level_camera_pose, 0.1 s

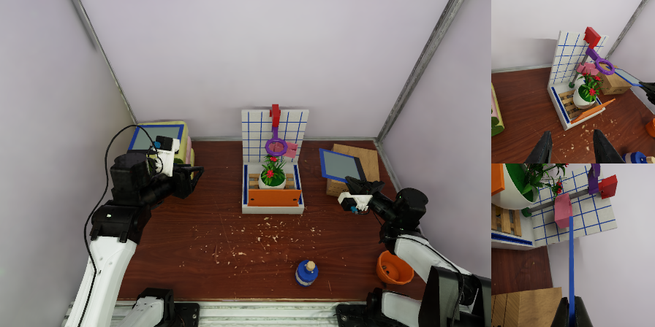R 322 665 468, -54 13 83, 18 -95 26, 4. L -146 529 412, 54 37 76, 84 -31 -45, 40. Camera 883, -1 78 63, 100 1 0
R580666367446513583518405526004 L464632353554537576584469455040

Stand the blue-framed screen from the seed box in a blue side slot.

R573655367446502584524404517000 L466629352551543575585459466039
